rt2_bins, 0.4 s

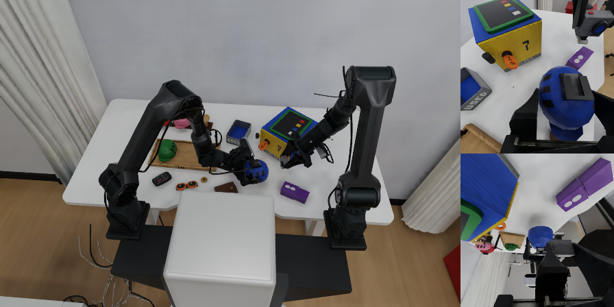R 248 -168 144, -12 61 -78, -97 -23 -3, 38. L 250 -55 81, 26 -70 -67, -94 -33 -3, 87. Camera -478 -11 983, 67 3 -74, 5 -100 0

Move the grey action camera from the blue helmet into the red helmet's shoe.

0 128 128 127 128 128 128 255 147 141 153 126 121 149 139
